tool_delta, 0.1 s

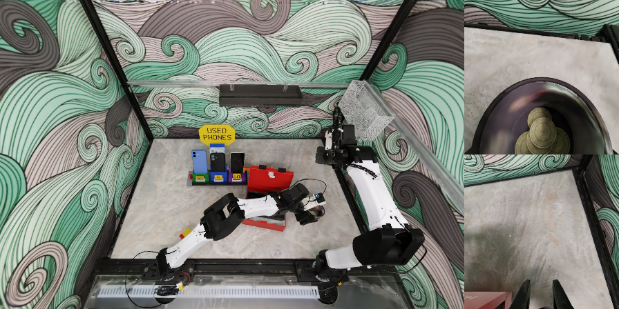R 386 619 499, 11 79 60, 98 0 -18, 23. L 366 822 342, 81 58 2, 8 -8 -99, 77. Camera 894, 1 77 64, 100 -1 0

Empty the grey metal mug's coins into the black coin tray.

R500500500500500500501 L533500441520513474459
